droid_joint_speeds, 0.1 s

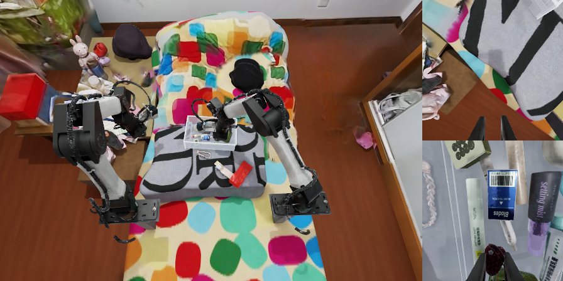R joints 34 146 93 -30 -8 -48, 368 -31 36, 2 18 -98, 99 -13 0, 19. L joints 3 104 59 -39 10 53, 326 300 174, 12 -16 -98, -77 -64 1, 16. Camera -174 21 996, 48 -2 -88, -4 -100 0

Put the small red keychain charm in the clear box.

[-0.01, 0.01, -0.03, 0.03, -0.01, -0.01, 0.92, 0.00, 0.00, 0.00, 0.00, 0.00, 0.00, 0.83]
